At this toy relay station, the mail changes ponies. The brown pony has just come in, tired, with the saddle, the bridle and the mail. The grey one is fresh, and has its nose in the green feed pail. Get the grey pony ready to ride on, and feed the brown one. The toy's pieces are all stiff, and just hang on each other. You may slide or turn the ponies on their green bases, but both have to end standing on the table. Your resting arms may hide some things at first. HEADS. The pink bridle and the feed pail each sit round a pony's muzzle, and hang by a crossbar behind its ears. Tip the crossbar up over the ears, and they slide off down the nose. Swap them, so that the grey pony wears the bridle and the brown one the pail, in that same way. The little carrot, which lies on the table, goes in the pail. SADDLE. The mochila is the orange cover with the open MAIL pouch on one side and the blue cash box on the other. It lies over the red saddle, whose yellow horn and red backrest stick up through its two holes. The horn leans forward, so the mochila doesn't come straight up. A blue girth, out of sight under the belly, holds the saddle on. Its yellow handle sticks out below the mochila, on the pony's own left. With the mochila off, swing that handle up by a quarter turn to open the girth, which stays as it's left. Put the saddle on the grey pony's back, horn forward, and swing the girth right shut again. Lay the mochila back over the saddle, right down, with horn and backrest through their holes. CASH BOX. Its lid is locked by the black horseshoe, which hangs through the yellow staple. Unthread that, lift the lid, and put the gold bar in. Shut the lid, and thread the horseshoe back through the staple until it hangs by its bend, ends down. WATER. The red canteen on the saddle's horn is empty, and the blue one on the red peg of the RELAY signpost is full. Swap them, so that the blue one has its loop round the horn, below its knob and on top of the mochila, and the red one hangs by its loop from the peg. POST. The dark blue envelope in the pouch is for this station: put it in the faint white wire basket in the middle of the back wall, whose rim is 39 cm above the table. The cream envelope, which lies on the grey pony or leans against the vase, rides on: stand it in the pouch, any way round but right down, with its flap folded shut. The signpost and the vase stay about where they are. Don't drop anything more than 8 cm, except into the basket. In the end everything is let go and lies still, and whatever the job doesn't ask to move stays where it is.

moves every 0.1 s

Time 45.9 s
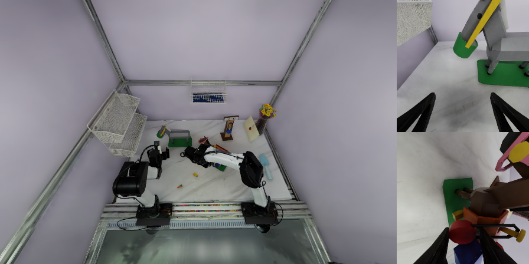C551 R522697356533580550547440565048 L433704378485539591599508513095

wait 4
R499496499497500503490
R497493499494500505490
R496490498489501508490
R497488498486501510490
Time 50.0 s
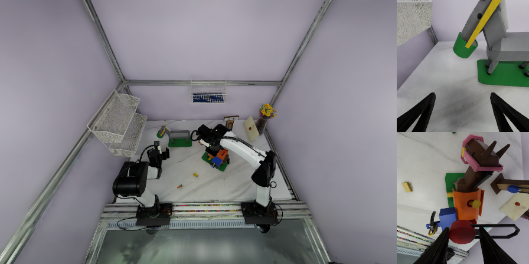C551 R532673357514594531556467576048 L433704378485539591599508513095

R544476517498495504490
R537488516495494503490
R533498518494494503490
R533503521493494504490
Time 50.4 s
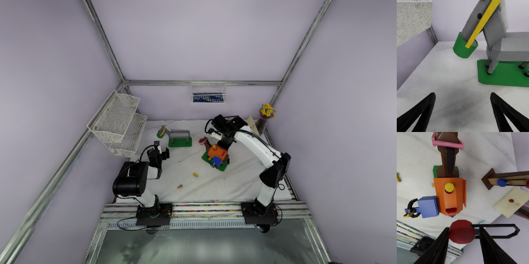C551 R546667363510596528555472578048 L433704378485539591599508513095

R532503523494494505490
R529510523494493505490
R526517524493492505490
R524525525492492505490
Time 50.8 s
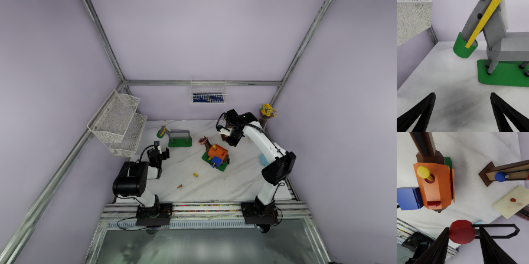C551 R558669369506597522554478581048 L433704378485539591599508513095

R514523520494493504490
R512533520493493504490
R512540520492492503490
R514544521491492504490
